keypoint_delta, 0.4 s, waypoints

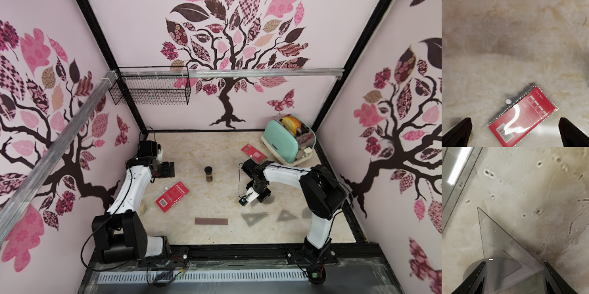R 176 857 392, 2 100 -1, -63 2 78, 57. L -282 717 451, -4 89 45, 100 0 10, 92. Camera 881, 0 76 64, 100 1 0

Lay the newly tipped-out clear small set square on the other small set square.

R500483499496501504502500498 L500500500500500500500500500
